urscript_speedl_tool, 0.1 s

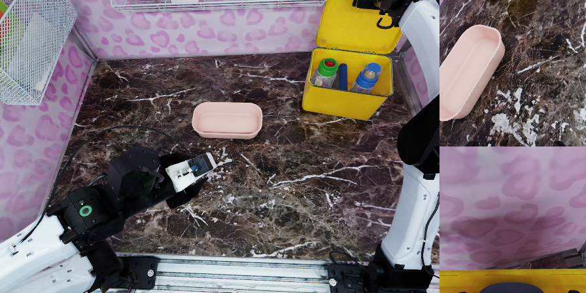R 354 409 624, 25 48 84, 96 -1 -27, 64. L -93 528 219, 58 59 55, 41 38 -83, 49. Camera 699, -7 88 46, 100 8 0

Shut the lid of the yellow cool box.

speedl(in_tool([0.006, 0.003, -0.001, 0.02, 0.01, 0.02]), a=5) # right
rq_move(79) # right
speedl(in_tool([0.000, 0.000, 0.000, 0.00, 0.00, 0.00]), a=5) # left
rq_move(117) # left
